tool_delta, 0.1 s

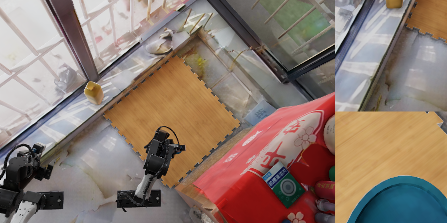R 225 1610 79, 62 79 4, 7 -1 -100, 54. L -351 1247 29, 25 78 58, 92 0 -40, 93. Camera 1747, 12 98 17, 99 -12 0

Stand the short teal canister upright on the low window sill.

R503500499500502500494 L500500500500500500501
